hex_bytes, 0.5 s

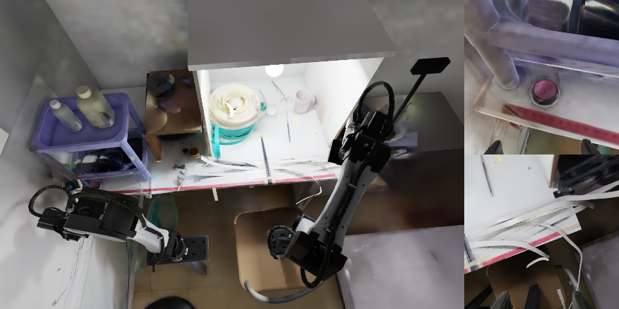R 315 686 377, 13 87 47, 96 0 -28, 48. L -532 887 320, -26 59 76, 94 0 33, 60. Camera 938, -2 87 49, 100 2 0

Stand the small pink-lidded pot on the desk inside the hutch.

8008008008008008007A782B7FB9E774F933874705
